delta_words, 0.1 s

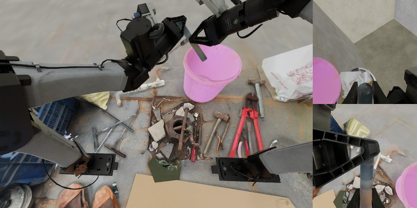R 110 254 371, -65 65 39, 62 16 77, 19. L 68 229 415, 61 -14 78, 32 -86 -41, 24. Camera 863, -4 88 47, 100 4 0

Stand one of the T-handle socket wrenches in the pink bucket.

R down 13 near 1 tipnear 2 cw 1 tipright 1 close 19 L left 4 up 15 near 2 tipaway 1 tipright 1 open 20
